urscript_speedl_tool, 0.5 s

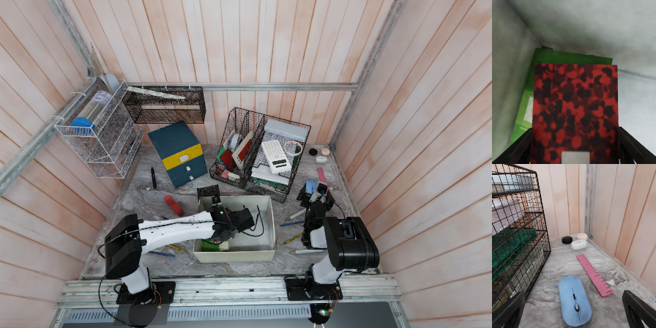R 307 764 483, 33 10 94, 94 5 -34, 97. L -98 791 331, -16 87 47, 96 3 28, 80. Camera 886, 0 77 63, 100 0 0

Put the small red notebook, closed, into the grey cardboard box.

speedl(in_tool([0.000, 0.000, 0.000, 0.00, 0.00, 0.00]), a=5) # right
rq_move(0) # right
speedl(in_tool([-0.012, 0.001, 0.020, -0.01, 0.00, 0.00]), a=5) # left
rq_move(12) # left
